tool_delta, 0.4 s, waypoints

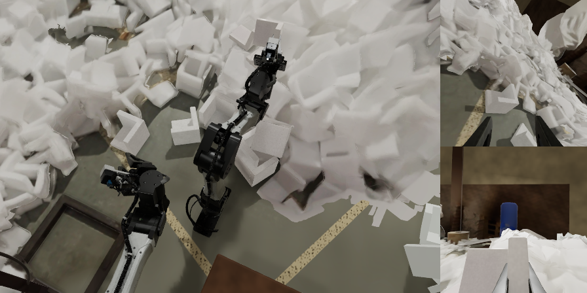R 177 695 765, 26 -45 86, 95 -3 -30, 15. L -279 806 381, -64 17 75, 53 -61 58, 46. Camera 1133, 0 88 47, 100 0 0

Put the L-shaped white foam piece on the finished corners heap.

R465493492498503495485 L500500500500500500501
